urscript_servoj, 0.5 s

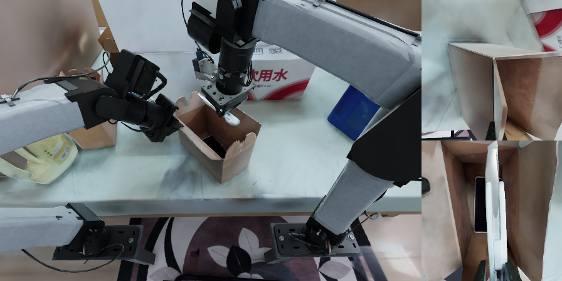R joints 43 100 105 -86 2 5, 253 -48 225, 14 9 -99, 62 -78 2, 19. L joints -34 71 54 -35 9 -79, 258 70 169, 41 -48 -78, 51 -58 63, 2. Camera -87 -17 557, 60 0 -80, -1 -100 -1
servoj([0.7546, 1.7425, 1.8317, -1.4968, 0.0325, 0.0813]) # right
rq_move(202) # right
servoj([-0.6017, 1.2353, 0.9429, -0.6156, 0.1600, -1.3782]) # left
rq_move(249) # left

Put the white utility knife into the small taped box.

servoj([0.7713, 1.6714, 1.7448, -1.4288, 0.0177, 0.0586]) # right
rq_move(255) # right
rq_move(255) # left
